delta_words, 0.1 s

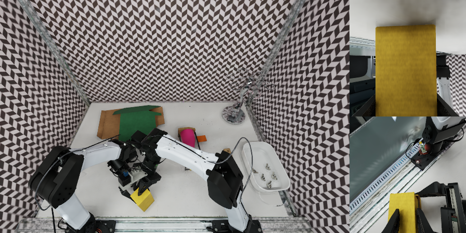R -144 631 156, -41 68 -61, -72 16 67, 25. L -148 711 158, 62 45 -64, 72 0 69, 64. Camera 797, -1 77 64, 100 1 0

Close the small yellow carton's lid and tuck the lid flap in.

R down 11 away 1 tipaway 3 ccw 1 tipleft 1 close 1 L right 0 tipaway 0 close 6
